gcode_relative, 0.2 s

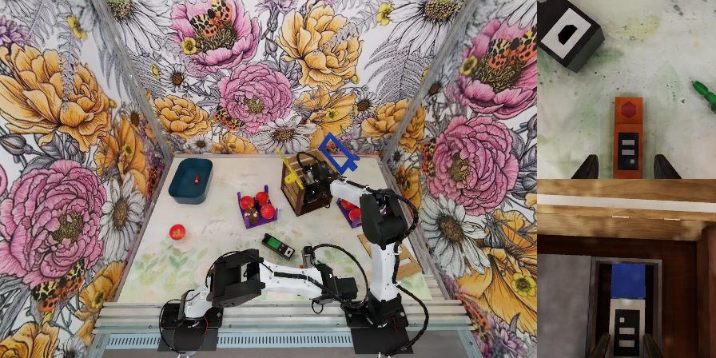R 489 -133 33, 48 19 -85, 40 -92 2, 24. L 114 -81 36, 49 4 -87, 9 -100 0, 42. Camera -138 63 879, 64 -1 -77, 0 -100 1

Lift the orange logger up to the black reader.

T1 G91 G1 X-1.1 Y0.7 Z-3.9 A-0.2 B0.3 C0.1 S17.5
T2 G91 G1 X4.3 Y0.6 Z-8.5 A0.0 B0.0 C0.0 S41.9
